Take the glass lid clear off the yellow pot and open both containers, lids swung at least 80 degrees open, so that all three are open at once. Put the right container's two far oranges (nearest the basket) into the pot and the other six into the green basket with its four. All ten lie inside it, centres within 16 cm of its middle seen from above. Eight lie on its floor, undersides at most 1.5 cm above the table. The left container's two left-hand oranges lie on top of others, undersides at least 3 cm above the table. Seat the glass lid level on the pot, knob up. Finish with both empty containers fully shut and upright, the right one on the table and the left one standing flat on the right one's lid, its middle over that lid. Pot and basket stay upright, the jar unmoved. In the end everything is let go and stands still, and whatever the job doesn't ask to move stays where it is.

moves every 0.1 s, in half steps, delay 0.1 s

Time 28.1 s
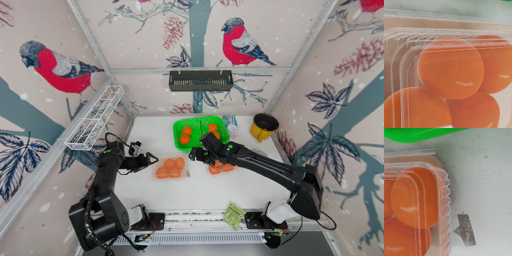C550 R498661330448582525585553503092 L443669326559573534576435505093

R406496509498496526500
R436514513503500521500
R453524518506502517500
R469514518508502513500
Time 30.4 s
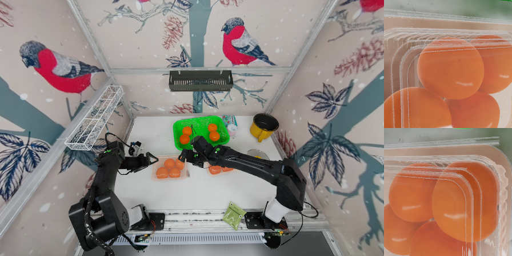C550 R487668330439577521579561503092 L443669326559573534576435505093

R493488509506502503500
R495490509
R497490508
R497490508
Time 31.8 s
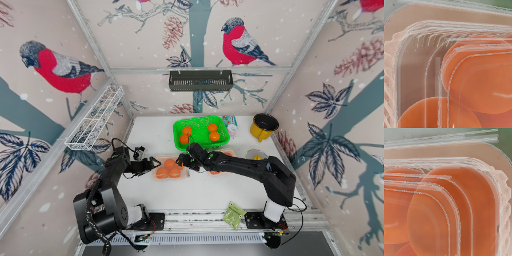C550 R483680329439576522579562502092 L445682326560573533575434507093

R469502504 L524506514505498505500
R469488508506502503500 L520498513505496505500
R470482510505504505500 L519496511505496505500
R469474508503502506500 L521488507
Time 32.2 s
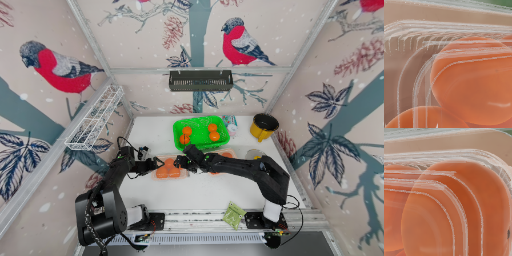C550 R480683329441578523580560502092 L448684327559574533577436507093

R465468503503500506500 L523484505
R467460493503498508500 L523478495
R468454483504496513500 L522474487503502494500
R469448477504496515500 L523472481503504492500
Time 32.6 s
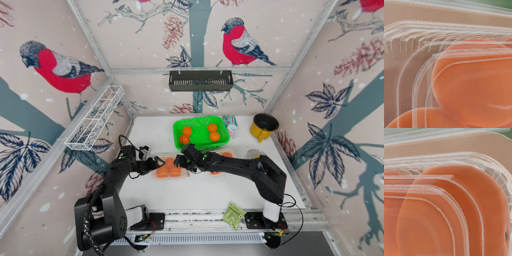C550 R479684329445580524583556500093 L449682327555575535579439508093

R469444475504496517500 L522476475501504492500
R471448476505496519500 L522490473499504490500
R471454474505496519500 L522502471499504490500
R471462480505496521500 L522514475499504490500
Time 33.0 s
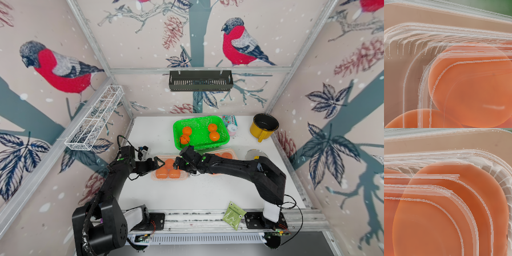C550 R479685326447581524584555500093 L449681325555575536579439508093

R471468488505496521500 L520518485499506490500
R478466499505496521500 L511512495503506490500
R486464502505496521500 L501506504505506491500
R497462504505496519500 L494502503505506491500
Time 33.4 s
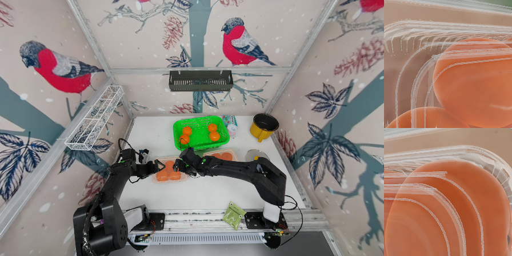C550 R479686325446580524583556500093 L450684323556576534578438509093

R510462503506496517500 L486498502507506493500
R523458505504498515500 L474494500506506497500
R534460505505498511500 L467490501506506499500
R533446511505498509500 L471470502506506501500
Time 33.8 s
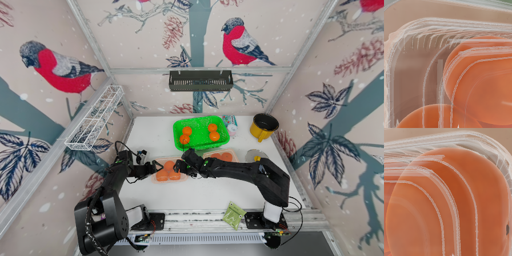C550 R481685324441578523580560501093 L446685322558574534576436510093

R527434508505498507500 L481454503506508501500
R520412505503498506500 L490428501506508499500
R520400501 L494414499504506499500
R516400502 L497418495504504499500
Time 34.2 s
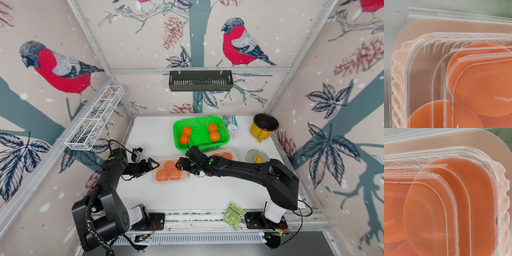C550 R483677325440576524579562501093 L442677324558574535577437507093

R518410503 L501430490
R518442499 L506458487
R518468499 L506476489
R516478498 L505486495
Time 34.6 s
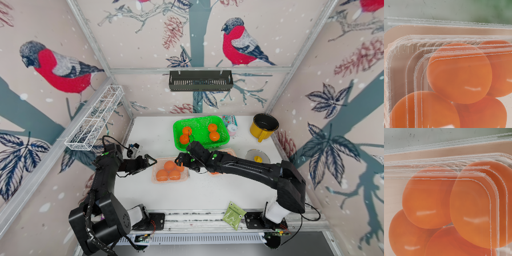C550 R484668325439576524578562501093 L441670323558574534577436507093

R512478502 L502486500
R510474503 L501486504506502499500
R507472505 L501486504506502501500
R507472505 L499486506506502501500
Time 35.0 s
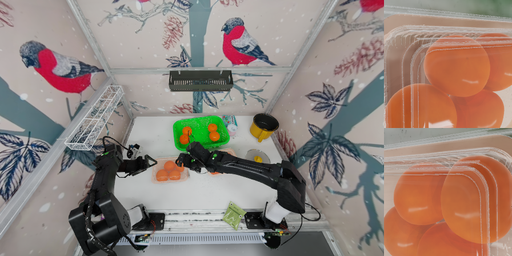C550 R485669325440577523579561501093 L442670322559574533576436508093

R507472505 L499488506506502501500
R507472505 L499488506506502501500
R507470505 L499488506506502501500
R506472503 L499488506506502501500
R504472503504498503500 L499488506506502501500
R504472503 L499488506506502501500
R502472502503498505500 L499488506506502501500
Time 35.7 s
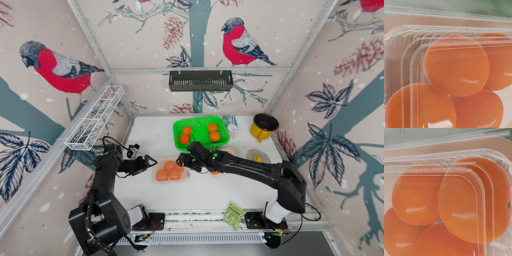C550 R485669325441577523579561501093 L442669322559574533576436508093

R504474503 L499490504506502501500
R504476501 L502494502
R504476501 L502496500
R504476503 L502496500
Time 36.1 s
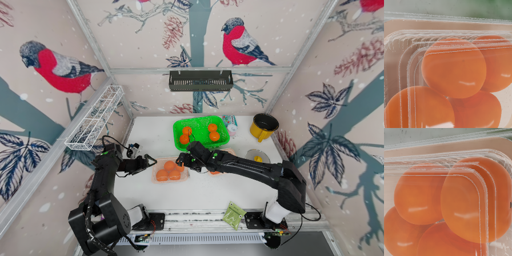C550 R485668325440577523579561501093 L442668323559573534576436506093

R504476503
R504476503
R504476503
R504476503
R504478503
R502486500
R500494500
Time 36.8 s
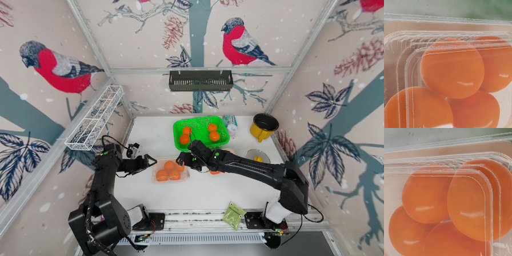C550 R485665325439575524578563503093 L442668323559573535576436506093

hold
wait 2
R506486497503494492500 L505490497507510509500
R513470494508488485500 L511480493514518518500
R530460488517472468500 L512466486526538532500
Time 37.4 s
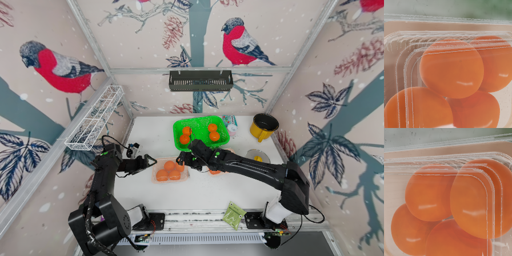C550 R486663325439576524579561505093 L443667323558573535578437501093

R547464480525458453500 L509460477534556545500
R568476475531446436500 L502460470541570554500
R585492472535438422500 L497462465542580558500
R594504467536430414500 L493462461544588559500
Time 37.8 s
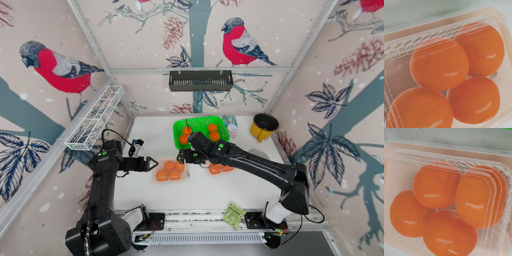C550 R490650324449582524585543531093 L445658320552577536584459464093

R596516463537426410500 L494462459544594559500
R596526465535424406500 L494462457542596558500
R595528469533422406500 L496462455542600558500
R593522473533420408500 L494464457540598558500
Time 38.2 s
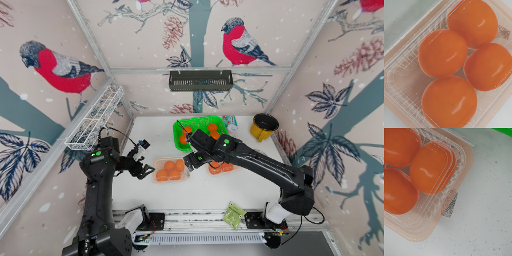C550 R501645318470591528575504566093 L445649315546582534564496424093

R594514477533418410500 L494468457539598556500
R592508479531416409500 L493482461530586549500
R588500480531416411500 L493492467522574542500
R583496483526418417500 L492524473512550528500
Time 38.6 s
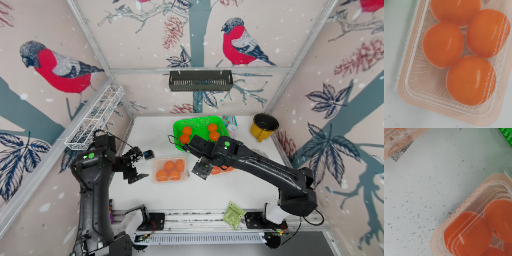C550 R512644314492593536537470588093 L445643309540586533524525406093

R579496487523420422500 L489548480505532519500
R568502491519434434500 L490546486498518512500
R559510494516444444500 L489534494497508508500
R541536498510464457500 L487518504499502508500
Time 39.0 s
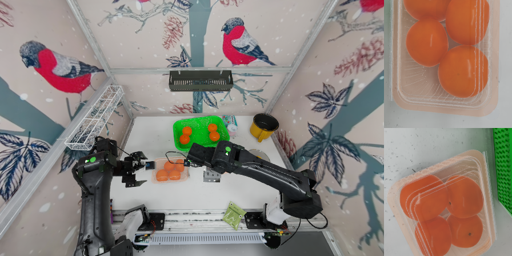C550 R520643311503590544495456590093 L446647306539587530508530405093

R526556504506478469500 L488516502497500506500
R513550506503488478500 L490516501495498503500
R505530505504494486500 L490516499494498503500
R503512505505498493500 L492516499494496503500
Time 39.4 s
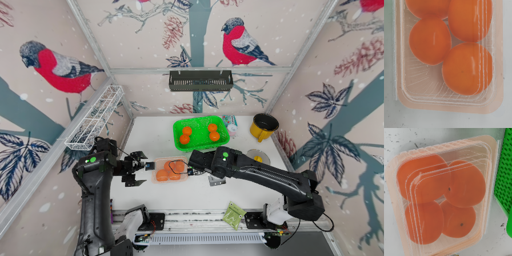C550 R522649311508589546482456588093 L445647307539587531506531405093

R508512503503500492500 L492516499494496503500
R510512501503500490500 L492516499494496503500
R510512501503500490500 L492516499494496503500
R512512502503500490500 L492516497494496503500
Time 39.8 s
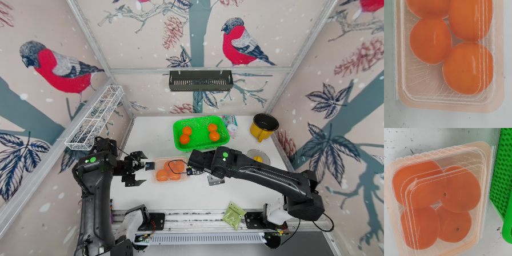C550 R522649311507588547482455588093 L445647307538587531506532405093

R512512500501500490500 L492516497494496501500
R512512500501500490500 L492516497494496501500
R514514500501500490500 L492516497492496501500
R512514500501502490500 L492516497492496501500
R514514500501502490500 L494516497492496501500
R514512500501502490500 L494516497492496501500
R514512500501502490500 L492516497492496501500
R512512500501502490500 L494516497492498501500
R512512500501502490500 L494516497492496501500
R512512500501502490500 L494516497492496501500
R512512500501502490500 L492516497492496501500
R510512499501502490500 L494516497492498501500
R510512499501502492500 L494516497492496501500
R510512499501502492500 L492516497492496501500
R510514499501502492500 L492516497492496501500
R510514499501502492500 L494516497492496501500
R510512499501502492500 L494516497492496501500
R510512499501502492500 L494516497492496501500
R510512499501500492500 L494516497492498501500
R508526499506498497500 L492532497500492512500
R508540499514496500500 L493546495507486523500
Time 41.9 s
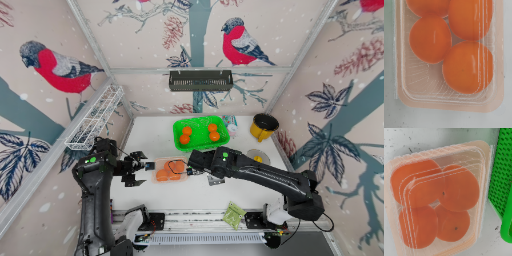C550 R522649312508588547481455587093 L445648307538587531506531405093

R504566499525490512500 L491568495520478543500
R494576501535486523500 L484576502534470557500
R485586506542484532500 L472580512542464562500
R470584514547486539500 L458572524548456561500
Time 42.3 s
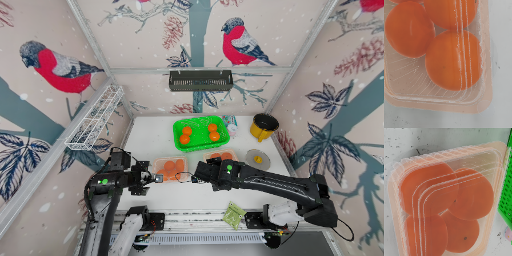C550 R527663309501583556477445581093 L449662300518589542495544410093

R461576521541490536500 L450564537548454557500
R456566524534494531500 L448554539553454552500
R458548526523498525500 L452546542547456537500
R467540522516500518500 L458540543541460522500
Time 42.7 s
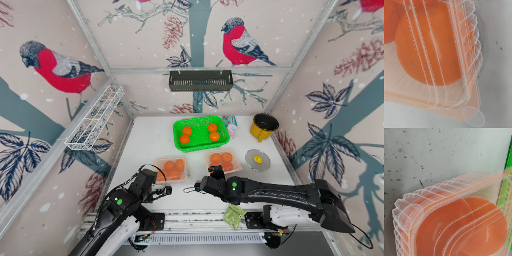C550 R525677310488573568481432570093 L446677301493583556485555418093

R475536519510500512500 L468528542533466509500
R486540516507502505500 L483522538526476502500
R491536521 L493514535521484497500
R494528527 L495512534519486497500
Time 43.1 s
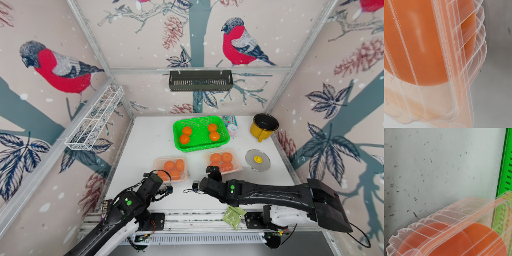C550 R521680312483570570484428568093 L443684304483578561491560421093

R495520534 L497504538514490498500
R496518532 L498498540512492500500
R495518520 L500494544510494499500
R495516509 L502496543510498499500
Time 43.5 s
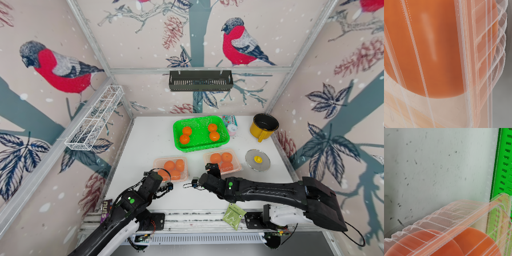C550 R521681317485568571485427567093 L442685307481576562494562422093

R492514501 L503496535510498499500
R494516499 L505496525508500499500
R496516499 L504496517508500499500
R496516499 L500498512506498501500
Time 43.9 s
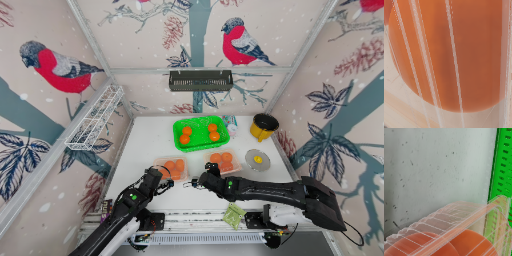C550 R521681317484568572485427566093 L443685310482575563494563423093

R496516499 L496498512506496501500
R496516499 L496498512506496501500
R496516499 L497498510506496501500
R496516499 L497498510506496501500
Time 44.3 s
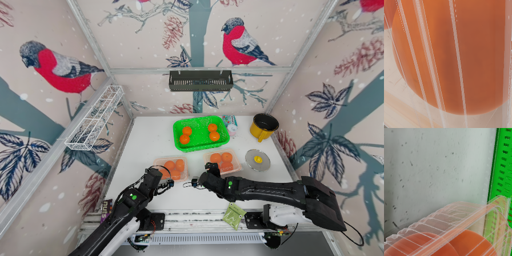C550 R521681317484568572485427566093 L443685311482575564493563423093

R496516499 L497498510506496501500
R498514500 L497500510506496501500
R498508500 L497498510506494501500
R500504500 L497500510506494501500
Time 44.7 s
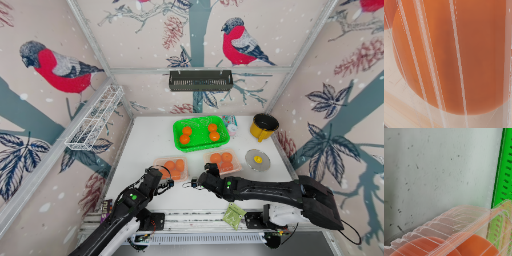C550 R520682317485569571484427567093 L443685311482575564493564423093

L497500510506494501500
R502504500 L495498509506494501500
R502504500 L495498509506494501500
R502504500 L497498510506494501500
R502504500 L497498510506494499500
R502504500 L497498510506494499500
R502504500 L497498510506494499500
R502504500 L497498510506494499500
R502504500 L497498510506494499500
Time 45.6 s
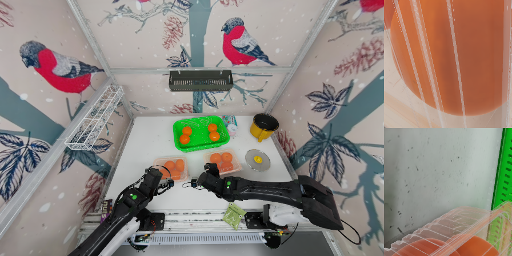C550 R520683318484569571484427567093 L443685311482575564493564423093

L495498507506496501500
L495500507504496501500
L495500507504496501500
L495500507504496501500
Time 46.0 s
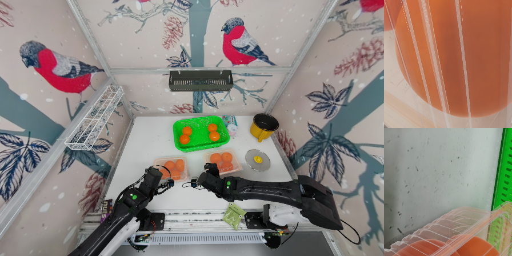C550 R520683318484569571484427567093 L443685311482575564494564423093

L497500506
L497500506
L497500506
R502490498 L497500506
R502476498 L497500506
R502462500 L497488506
R499446504 L495476505
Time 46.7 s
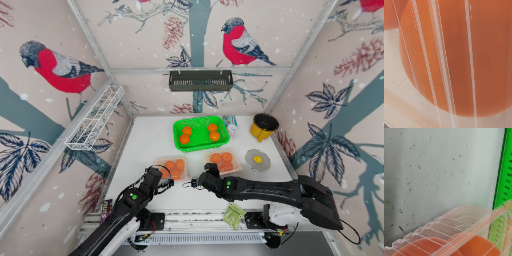C550 R521683317485569571483428567093 L443684311482574564494564424093

R495428507 L495462505
R497420510 L495446507
R499408518498498502500 L497436510
R500402526494498499500 L494434511
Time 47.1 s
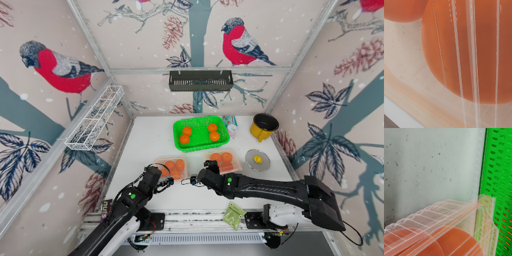C550 R519674319485570570485428568093 L443679312482574565495565424093

R500394540490498497500 L495426520498498500500
R499394548489496494500 L496418526497500495500
R500408557485494490500 L499410538493502491500
R498430560482492485500 L499408548491504489500
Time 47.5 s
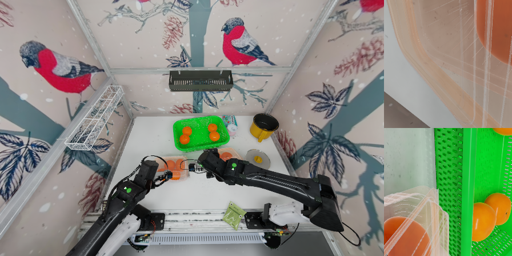C550 R517655330484571569489430570093 L442667317481575564498565424093

R497446566480490483500 L502412561490506488500
R494452568480490485500 L505420567490508486500
R492462572480490487500 L506432574490510484500
R490470571480490487500 L507438578492510485500
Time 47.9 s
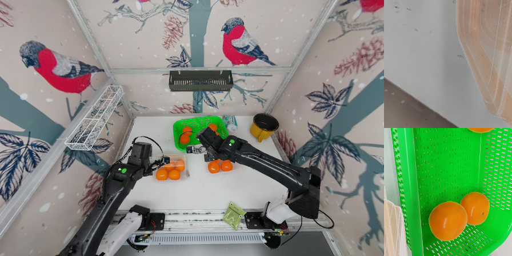C550 R515645345487576563488435575093 L440653329484579559503561420093

R492484559481490489500 L507450582492510485500
R494494546483490490500 L506454586494510483500
R498500530487490490500 L505466579494508485500
R496500526491490493500 L506476570494506485500
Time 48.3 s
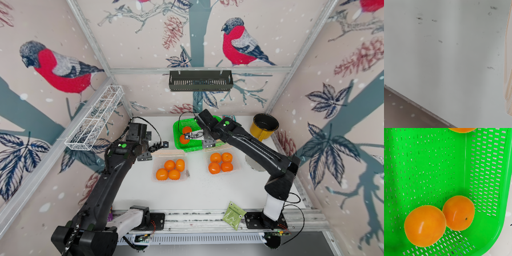C550 R513642357488580559485440579093 L439647344490582556506557418093

R498500512493492493500 L507486553495506489500
R500500500495494495500 L504488541499506494500
R506492469497494495500 L505490523501504496500
R514484445498494498500 L505490511
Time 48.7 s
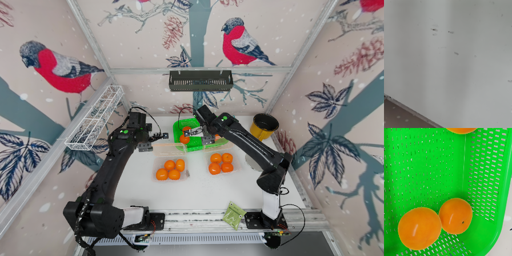C550 R513643359489582557483442580093 L439647352494584554507554416093

R527476421496498499500 L506480483
R534454404497504506500 L508472461
R554458405489522521500 L513464433
R577482412480538529500 L520464412501500496500
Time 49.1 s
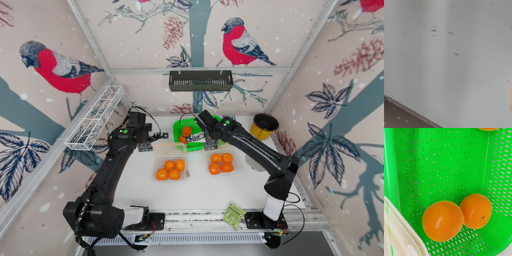C550 R516642348489584554484445582093 L439644349494583556507556417093

R606518420464558539494 L544490405495492491500
R618540426455572548494 L561516410490484488500
R621546428452580556491 L585548413484472482494
R609542427453582562494 L597562415483460477494
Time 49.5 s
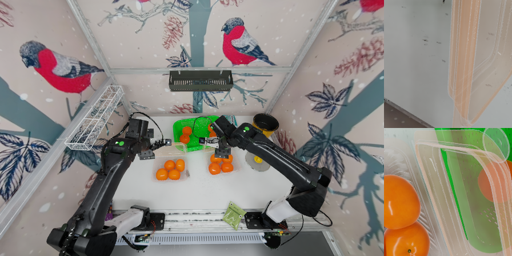C550 R537649337490591539522463590085 L451643335499584555509555417091

R599538425455582564493 L602570417484450473488
R593538426456582567500 L601568425486442472488
R576540434459574561500 L589568440488440474490
R561542440464566557500 L581572455487440476500
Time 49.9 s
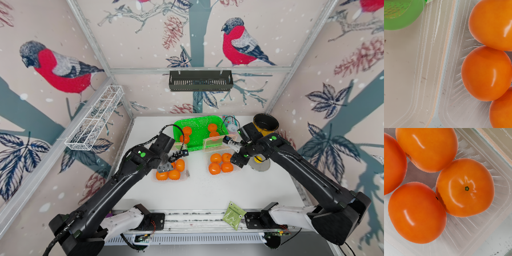C550 R558658327480594526569495573079 L472655322503589546527544414076

R524544459473546547500 L555574480491450481500
R500548474481532538500 L538568499498458484500
R475546494490514525500 L518558519504470488500
R463544507497506518500 L510552530505480493500
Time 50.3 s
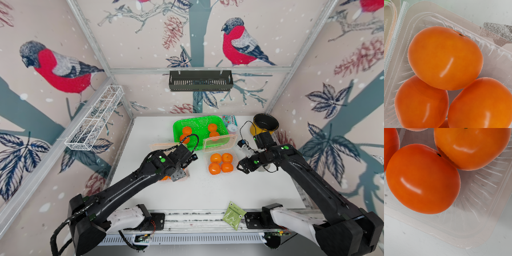C550 R564667322470593519583515554079 L479666319501592540543536417075

R468524510502500512500 L506532527507488495500
R477510509503500508500 L505514521506494497500
R483496504503498506500 L502500514506496497500
R486494498501498506500 L499498510504496499500
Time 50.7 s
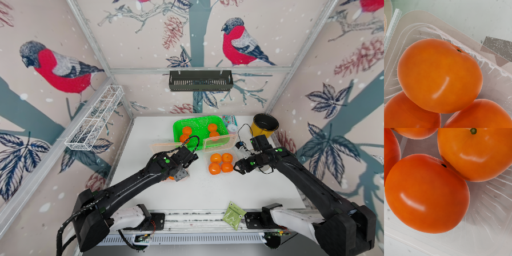C550 R562672324467592521584518552079 L481672321501591542548536420075

R489496494499496506500 L495500505
R489496492499496504500 L495500503
R489496490499496504500 L494500501
R491496491 L494500501
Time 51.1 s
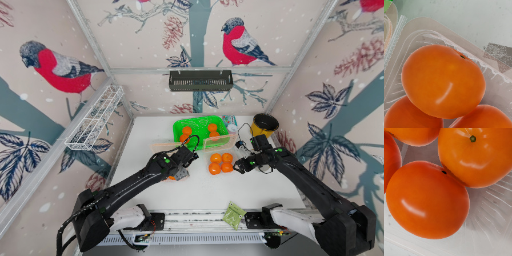C550 R561671325466592521584519552079 L481671322502591542549536420075

R491496491 L494500501
R491498491 L494500501
R491498491499496504500 L494500501
R491496491 L494500501
R491498489497496504500 L494500501
R491496489497496504500 L496502501
R491496489
R491496489
